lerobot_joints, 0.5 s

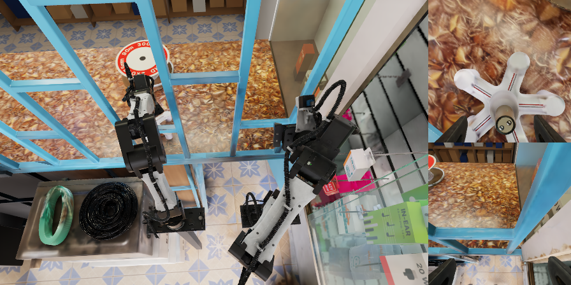R joints -41 40 66 -67 -34 -26, 191 -210 338, 84 1 -54, 2 -100 1, 94. L joints 11 106 75 -36 -11 -25, 411 286 102, 33 26 -91, 62 -78 0, 70. Camera -163 27 933, 46 -1 -89, -6 -100 -2
{"right_j1.pos": -41.3, "right_j2.pos": 39.6, "right_j3.pos": 66.1, "right_j4.pos": -67.1, "right_j5.pos": -34.4, "right_j6.pos": -26.3, "right_grip.pos": 100, "left_j1.pos": 11.2, "left_j2.pos": 106.3, "left_j3.pos": 75.0, "left_j4.pos": -36.4, "left_j5.pos": -11.2, "left_j6.pos": -24.9, "left_grip.pos": 75}

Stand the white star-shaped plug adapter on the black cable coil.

{"right_j1.pos": -41.3, "right_j2.pos": 39.6, "right_j3.pos": 66.1, "right_j4.pos": -67.1, "right_j5.pos": -34.4, "right_j6.pos": -26.3, "right_grip.pos": 100, "left_j1.pos": 10.6, "left_j2.pos": 108.5, "left_j3.pos": 70.3, "left_j4.pos": -29.3, "left_j5.pos": -11.1, "left_j6.pos": -25.1, "left_grip.pos": 75}
